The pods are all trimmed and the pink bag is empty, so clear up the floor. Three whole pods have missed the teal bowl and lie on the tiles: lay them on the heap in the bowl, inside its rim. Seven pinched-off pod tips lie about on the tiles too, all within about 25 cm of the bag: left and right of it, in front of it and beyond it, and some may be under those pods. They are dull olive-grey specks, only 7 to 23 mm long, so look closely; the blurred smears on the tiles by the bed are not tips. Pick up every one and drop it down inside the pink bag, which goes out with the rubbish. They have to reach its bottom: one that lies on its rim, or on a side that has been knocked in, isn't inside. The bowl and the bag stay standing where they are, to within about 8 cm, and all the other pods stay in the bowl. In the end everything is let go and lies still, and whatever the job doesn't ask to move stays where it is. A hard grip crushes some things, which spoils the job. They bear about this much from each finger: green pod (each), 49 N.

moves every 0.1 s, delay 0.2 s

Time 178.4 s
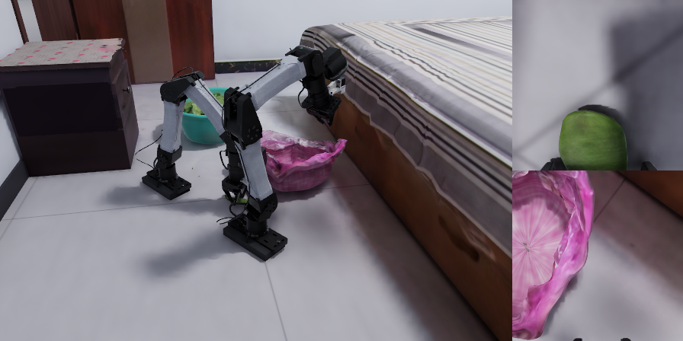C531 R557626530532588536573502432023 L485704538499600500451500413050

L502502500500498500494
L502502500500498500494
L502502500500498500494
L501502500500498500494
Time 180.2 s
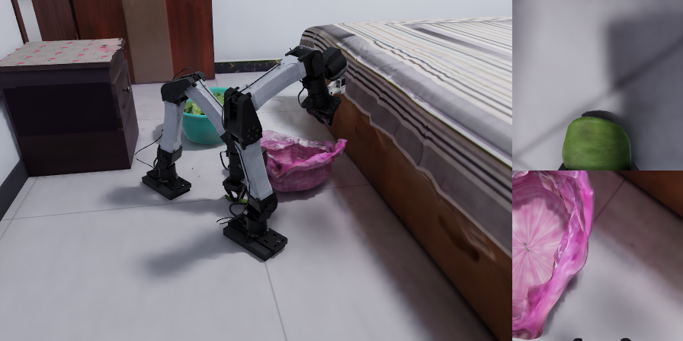C531 R557626530532588536573502432023 L485704537499600500453500412032

L470439514501494497500
L464432523502491497500
L462433537503488498500
L461438547504486499500
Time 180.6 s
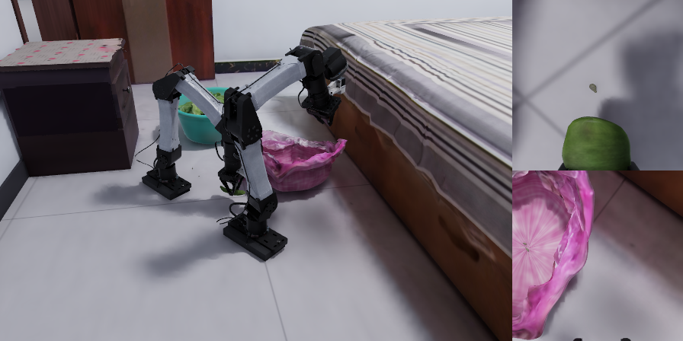C531 R557626530532588536573502432023 L481692538500600499456500410032

L465443558506484500500
L468445562506484499500
L473453556506486499500
L475461550506490499500
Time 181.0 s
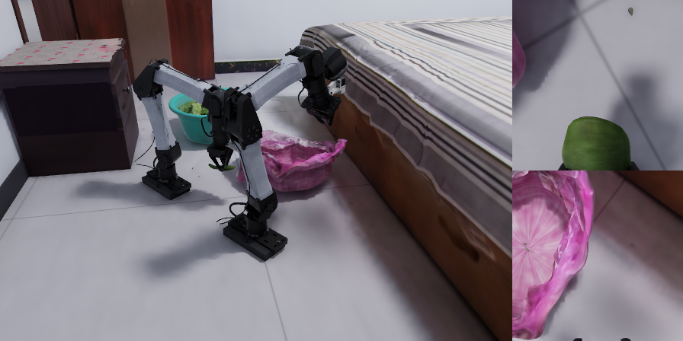C531 R557626530532588536573502432023 L472674551503600501471501404032

L478467544506493499500
L480469542506493499500
L482468542506493498500
L483468542506493497500
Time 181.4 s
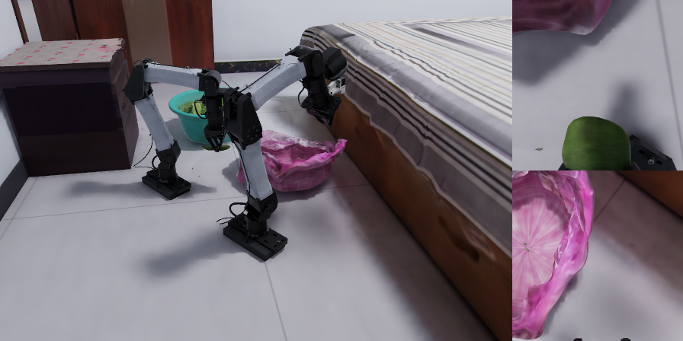C531 R557626530532588536573502432023 L466664566503600505488505401032

L483470542506493497500
L483471542507493497500
L484472541507494497500
L485472542507494498500
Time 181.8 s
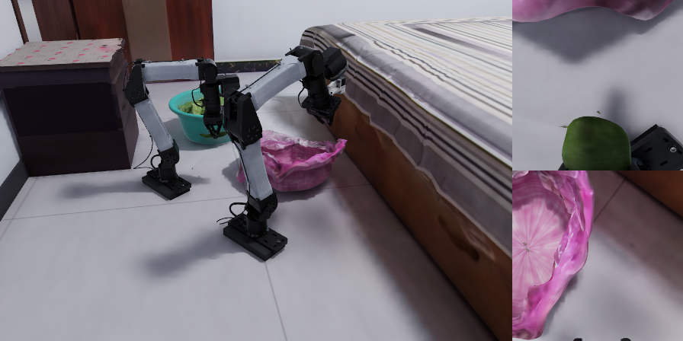C531 R557626530532588536573502432023 L463658580504600508502508400032

L485473542507494498500
L486475542506494499500
L485477541506495499500
L485477540506495499500
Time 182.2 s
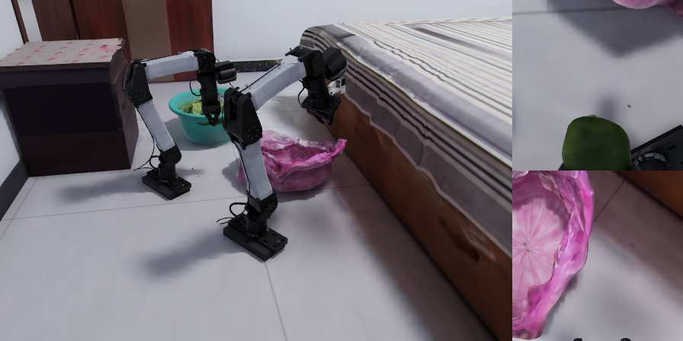C531 R557626530532588536573502432023 L460651594504599513516512402032

L485477540506495499500
L485477540506495499500
L485478540506495498500
L485479540506495498500
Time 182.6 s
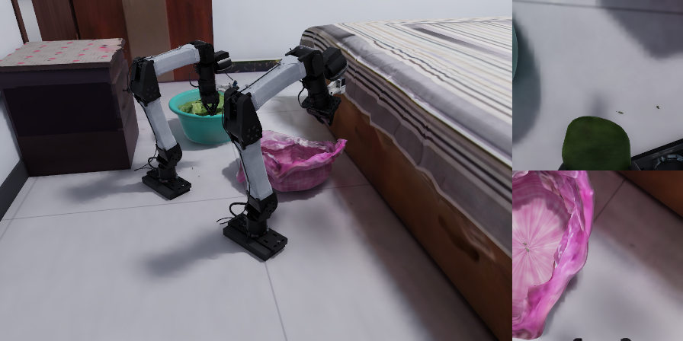C531 R557626530532588536573502432023 L457647608503599516527515405032

L485480539506495498500
L485480539505495498500
L485482540505495497500
L486482540506495497500
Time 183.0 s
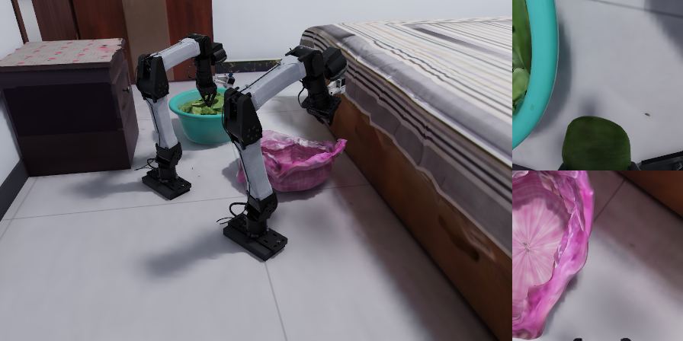C531 R557626530532588536573502432023 L452643622502598519536517408032

L487483539506495496500
L488484540506495495500
L488485541506495495500
L488486542507495495500
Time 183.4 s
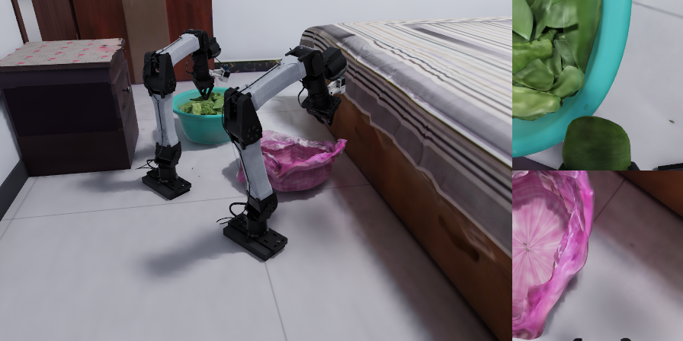C531 R557626530532588536573502432023 L447641636501598521545518413032

L488488542507495495500
L488490542507494495500
L488492543507494495500
L488494543507494495500
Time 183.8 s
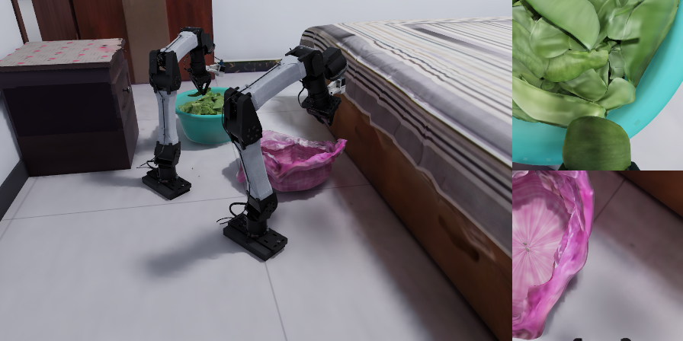C531 R557626530532588536573502432023 L443641649501597523554519418032

L489498542506494494500
L489500542506494494500
L490505540505493494500
L490508539504493494500
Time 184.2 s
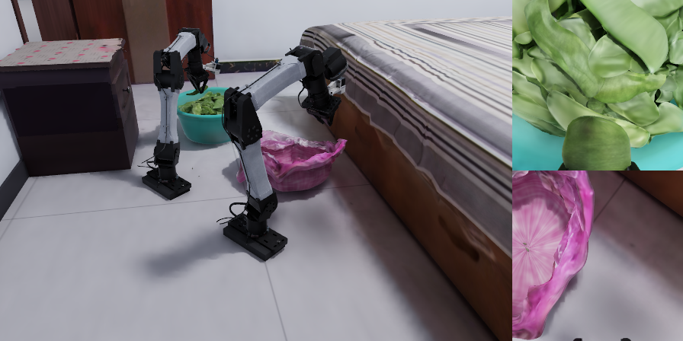C531 R557626530532588536573502432023 L438644663503597524561518423032

L492511535503493494500
L493510531503493495500
L495505524503495495500
L497497517504496496500
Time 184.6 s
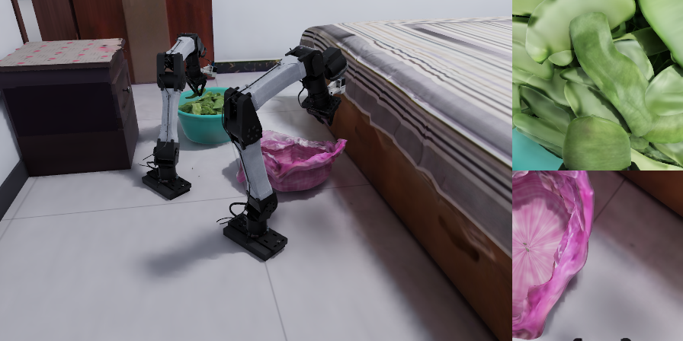C531 R557626530532588536573502432023 L435652674504597522568514428032

L498491512505497497500
L498494510505498497500
L498498509505499498500
L497502509505500498500
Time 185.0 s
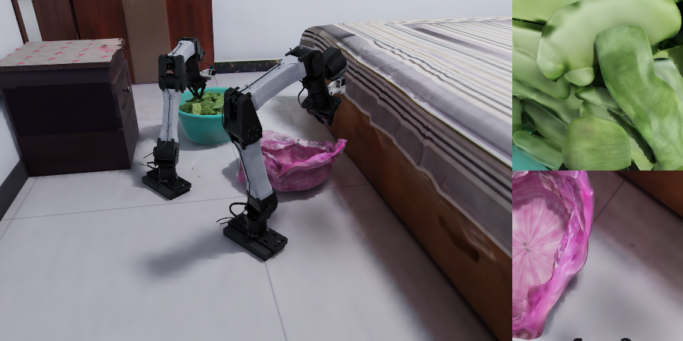C531 R557626530532588536573502432023 L434656678505598521571511430032

L497504507504500498500
L497500507504500498500
L498496507505500498500
L498496507505500499500
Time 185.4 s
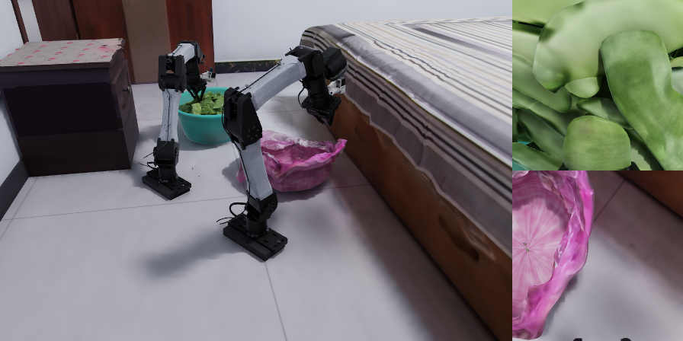C531 R557626530532588536573502432023 L433661680506598521572511431032

L498497505504500499500
L498495504504500499526
L498495503504500499526
L498493502504500499515
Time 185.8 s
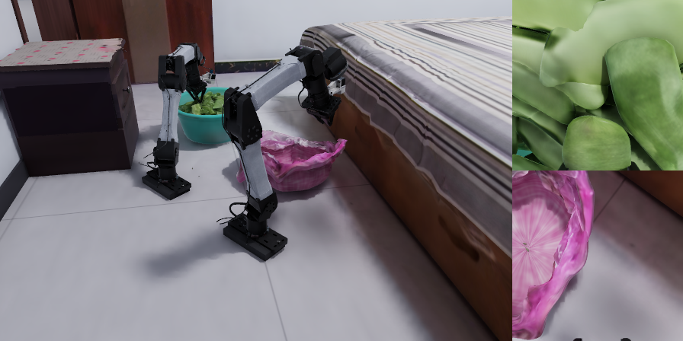C531 R557626530532588536573502432023 L433662681506597522572511431037

L498493499
L498491498
L498489498
L498488498
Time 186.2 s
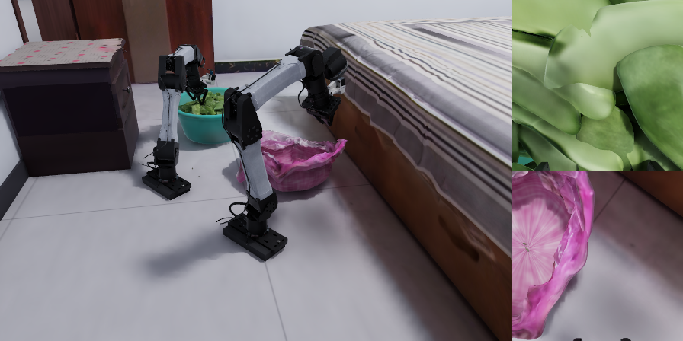C531 R557626530532588536573502432023 L433664682506597523572512432057

L498488498
L499488498
L499489498
L500489499
L500491499
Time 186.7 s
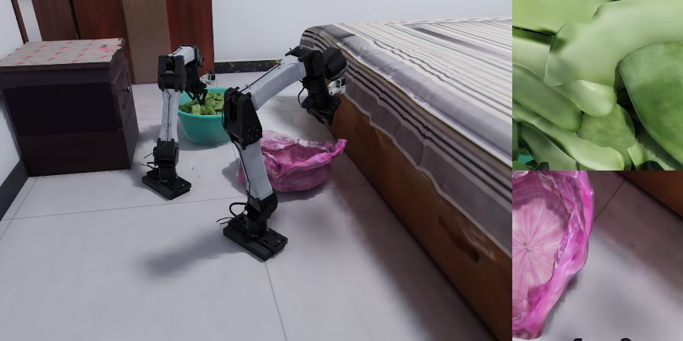C531 R557626530532588536573502432023 L433664682506597523572512432057

L500495500
L499498500
hold
hold
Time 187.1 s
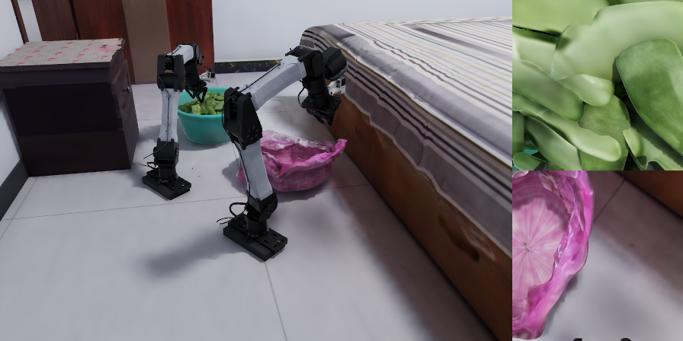C531 R557626530532588536573502432023 L433661681507596525572513432057

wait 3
L501492493
L502484486
L504471471501499501494
L506461458501499501494
L506464452500498501493
L506471454
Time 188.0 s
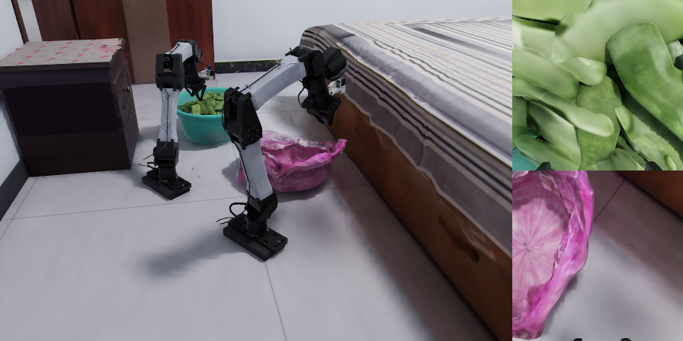C531 R557626530532588536573502432023 L432656677507596527572513432054

L505485455497497502495
L504495455495497503500
L505500455494497504495
L505499455494497504500
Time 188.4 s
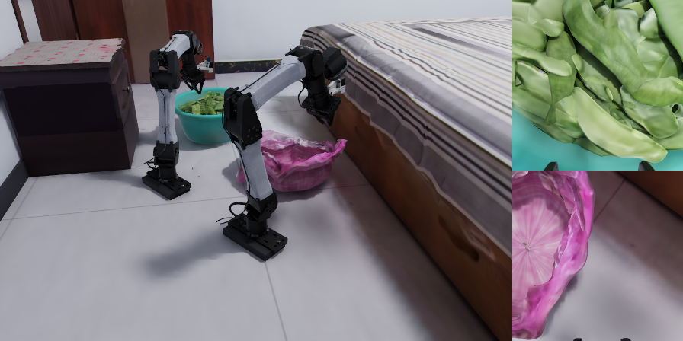C531 R557626530532588536573502432023 L435645662508595529572515432047

L504502455495497503495
L503505454495496503500
L503510454495496503494
L504511457495497503500
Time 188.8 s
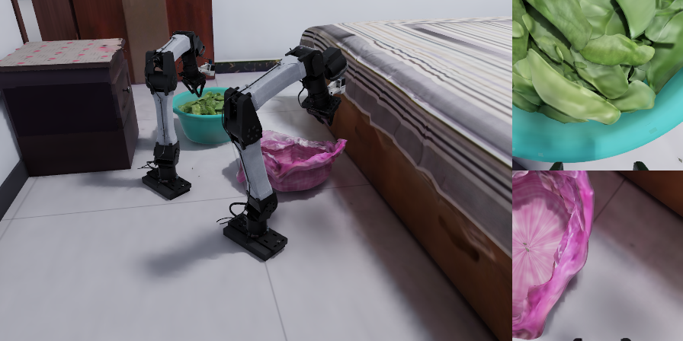C531 R557626530532588536573502432023 L437644648506597525572513432041

L504516459495497503495
L504520461495496504500
L504524463495496504495
L504525467496496504500
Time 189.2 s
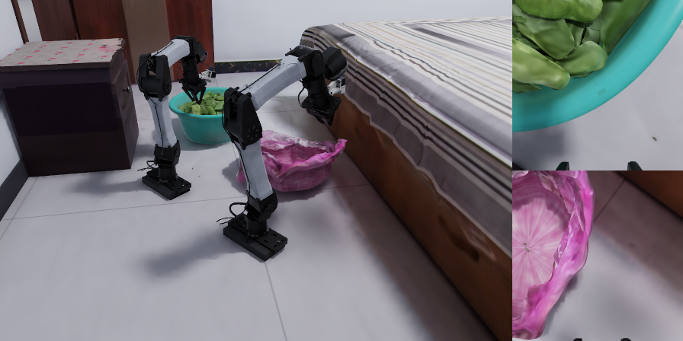C531 R557626530532588536573502432023 L439647632506598520572510431034

L503527471497496503494
L504529473497496503500
L504530474498496503495
L505531475498496503500
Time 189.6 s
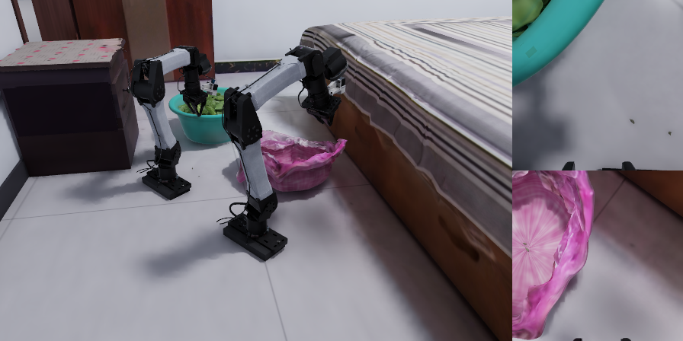C531 R557626530532588536573502432023 L441656619503599514572507431027

L504532476498496502500
L504532478498496502500
L503533478499496502500
L504533478499496502500
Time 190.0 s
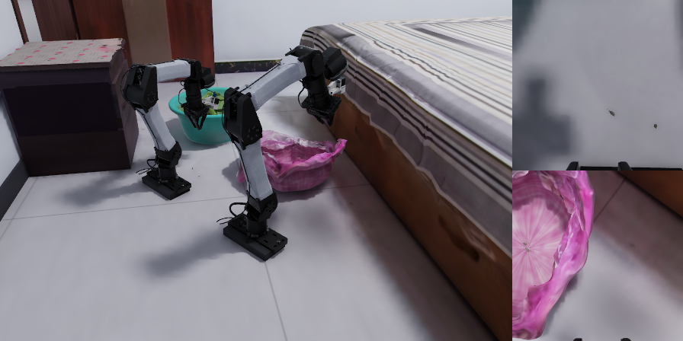C531 R557626530532588536573502432023 L442666608502600509572505431024

L504534477499496502500
L504534478499496502500
L503534478498496501500
L503534479498496501500
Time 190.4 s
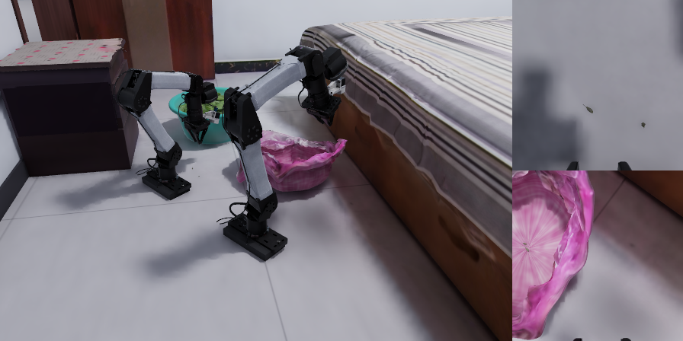C531 R557626530532588536573502432023 L443677598500600505572503430024

L503533479499496500500
L504530481499496500500
L503523486499496500500
L503519489499496500500
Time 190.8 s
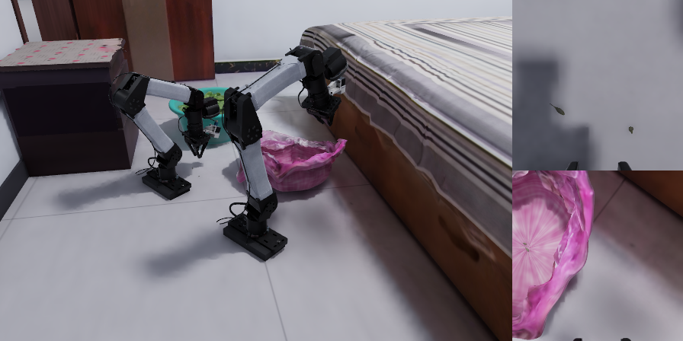C531 R557626530532588536573502432023 L443688590499600503571502430024

L502516490499496500500
L501515490
L500512492
L500510494
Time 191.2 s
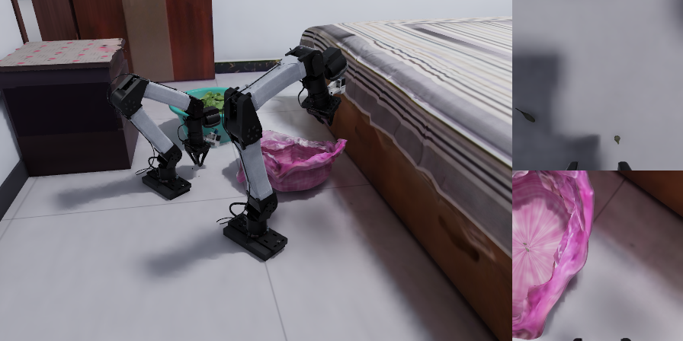C531 R557626530532588536573502432023 L444695586500600501572501431024

L500509495499498501500
L499508495
L499508494
L498508494
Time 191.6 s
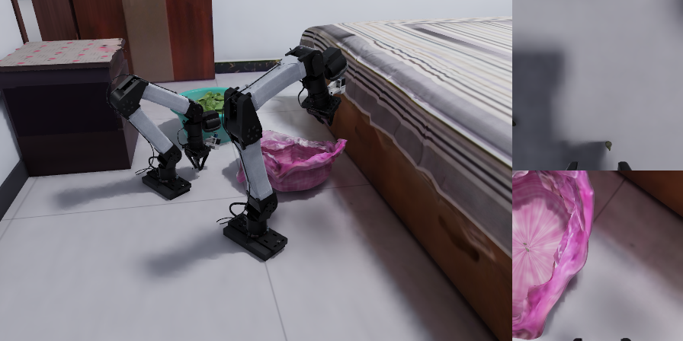C531 R557626530532588536573502432023 L444697584501600501573500432024

L498507495
L498505497
L498503499
L498502499
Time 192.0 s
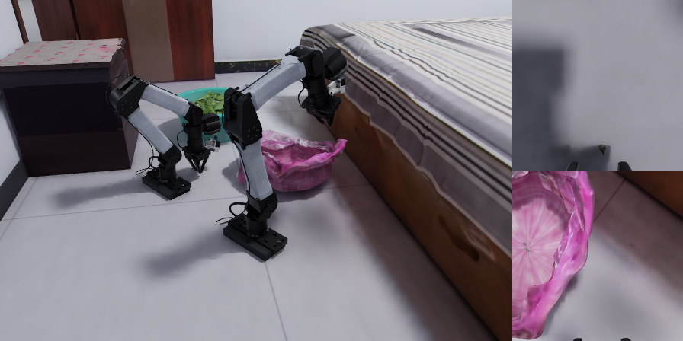C531 R557626530532588536573502432023 L444699582502600500573499432024

L497502499
L497502499
L497502499
L497501500
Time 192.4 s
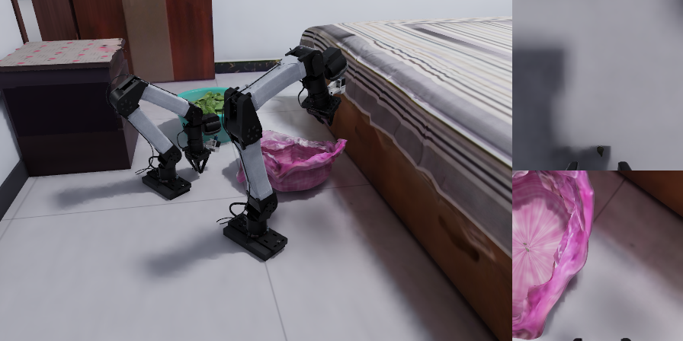C531 R557626530532588536573502432023 L445699582502600501574499432024

L497501500
L498501500
L498501500
L498501500
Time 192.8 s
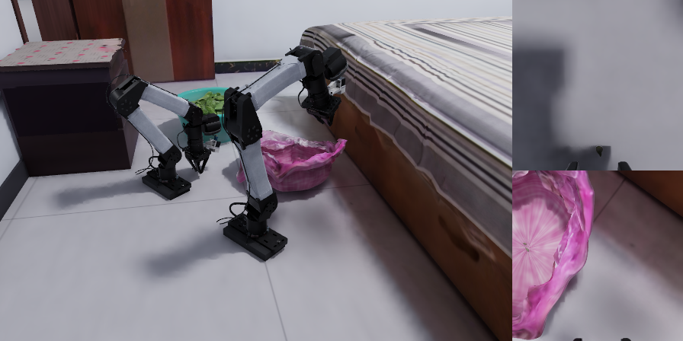C531 R557626530532588536573502432023 L444700582502600500574499433024

hold
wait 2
L500506500
L500513499
L501513500
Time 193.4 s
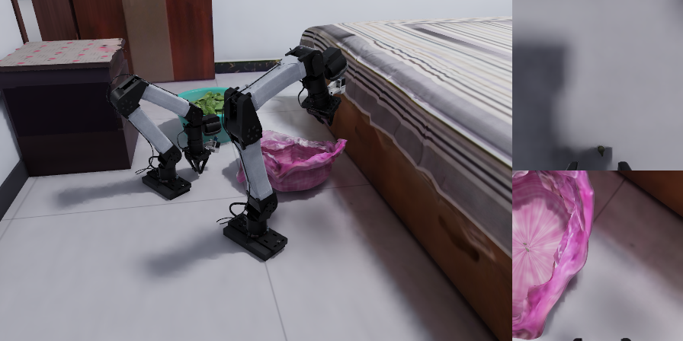C531 R557626530532588536573502432023 L444700582501600500574499433024

L504510502
L507505504501500497500
L506505504501500497500
L504503502
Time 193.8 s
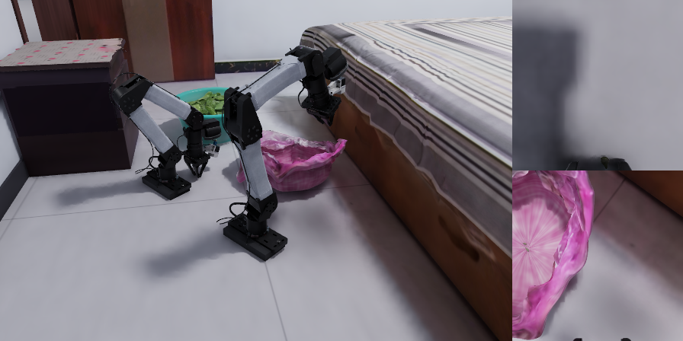C531 R557626530532588536573502432023 L443704581499600499574500433024

L504503501
L503503501500501499495
L503503501500501499495
L502503502501501499495
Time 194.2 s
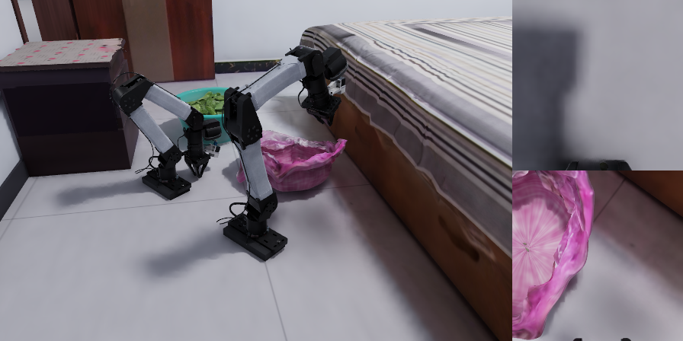C531 R557626530532588536573502432023 L443704581499600499574500433023

L502503501501501499495
L502503501501501499495
L501503501500500499495
L501503501500500500495
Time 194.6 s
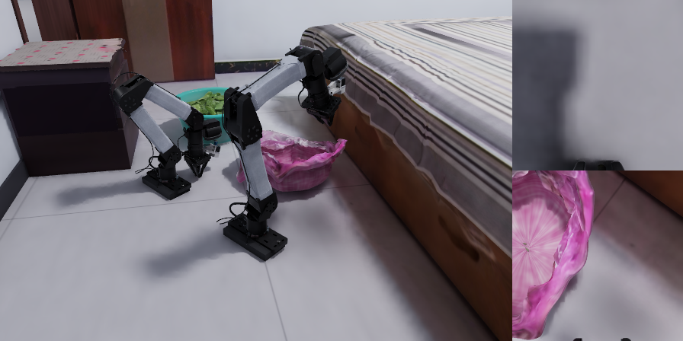C531 R557626530532588536573502432023 L444704581500600499574500433016

L500503500500501500495
L500503500500501500495
L500502500500501500495
L499502499
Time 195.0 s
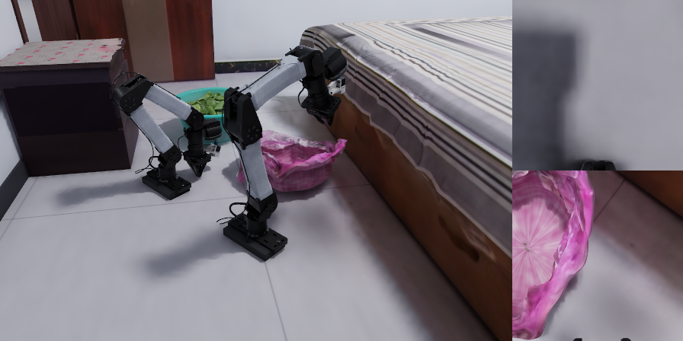C531 R557626530532588536573502432023 L444704581500600500574500433006

L499502499
L499495499
L499488499
L500473499
L500459500
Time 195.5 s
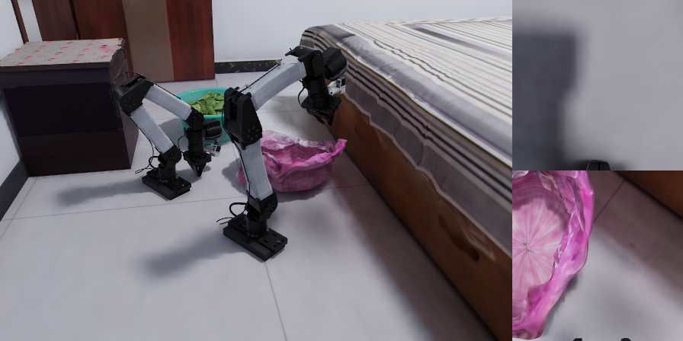C531 R557626530532588536573502432023 L444704581500600500574500433003

L502464501
L498477498
L493491495498500503500
L494494497
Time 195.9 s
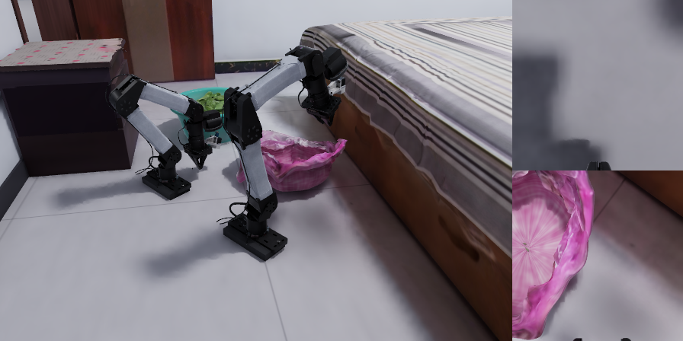C531 R557626530532588536573502432023 L446696582503600502574499433003

L498493499
L500493500
L501494500
L502495501
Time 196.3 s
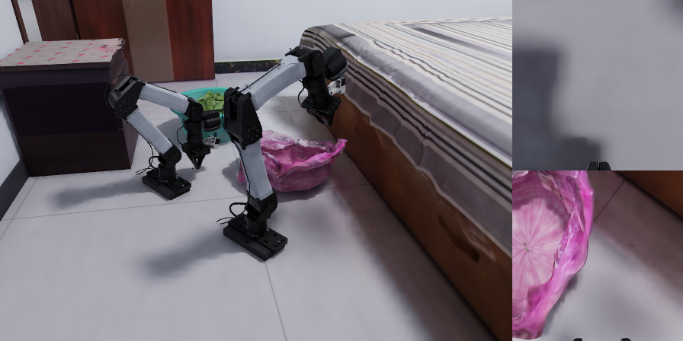C531 R557626530532588536573502432023 L444695581500600500574500433003

L501497501
L501499500
hold
hold
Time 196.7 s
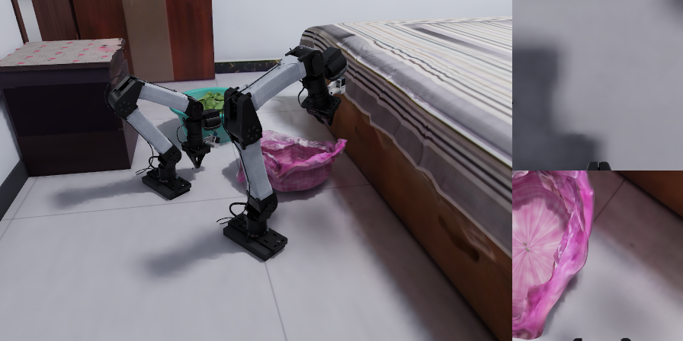C531 R557626530532588536573502432023 L444694581500600500574500433003

hold
L507491502
L513482504500500499500
L524467507500500497500
L529459508
L534452507499498498500
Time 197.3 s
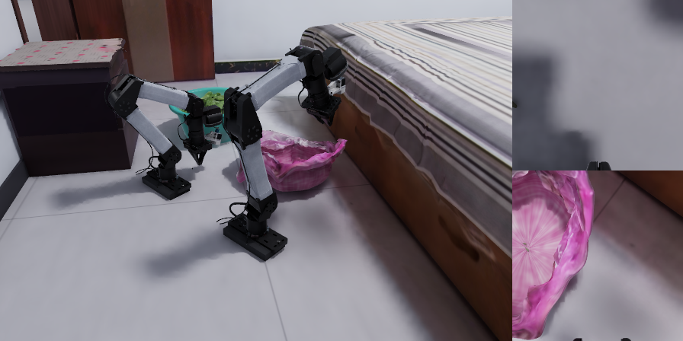C531 R557626530532588536573502432023 L447690583503600501573499432003

L537449506498498498500
L539449504498497498500
L540450503498497498500
L544456501497497499500
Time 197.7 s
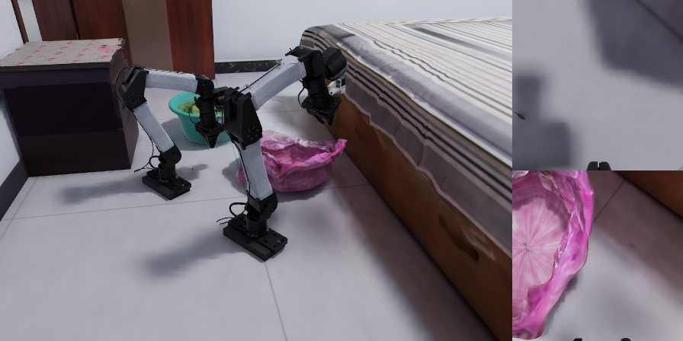C531 R557626530532588536573502432023 L461673587508600504573497431003

L548461500497497499500
L546474499497497500500
L541484498497497500500
L537493497497497501500
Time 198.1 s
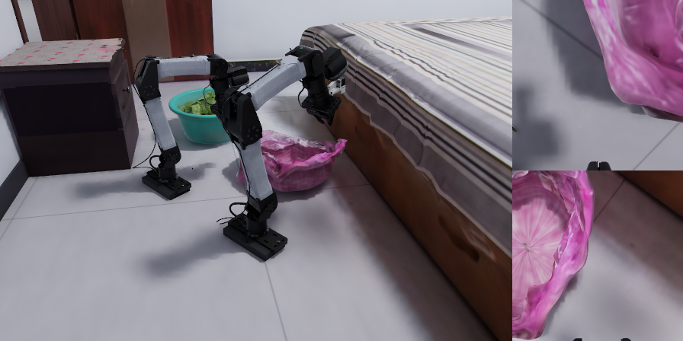C531 R557626530532588536573502432023 L478656590513599505573494432003

L539496496497497500500
L543500496497497499500
L544503496497497499500
L544506495498497499500
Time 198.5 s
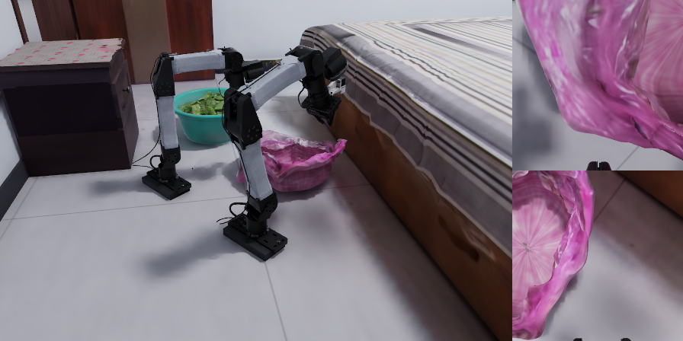C531 R557626530532588536573502432023 L492652590514599504573492432003

L545509494498498498500
L545512493498498498500
L545514494498498497500
L546517493499497497500
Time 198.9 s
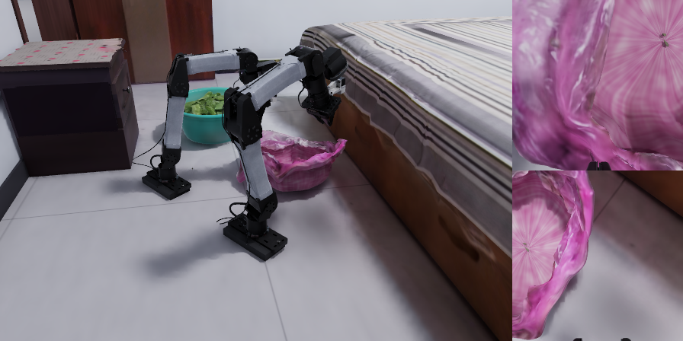C531 R557626530532588536573502432023 L505652589516599503574490433003

L547520492499497497500
L547523489499498497500
L546527489499498497500
L541531488499497497500
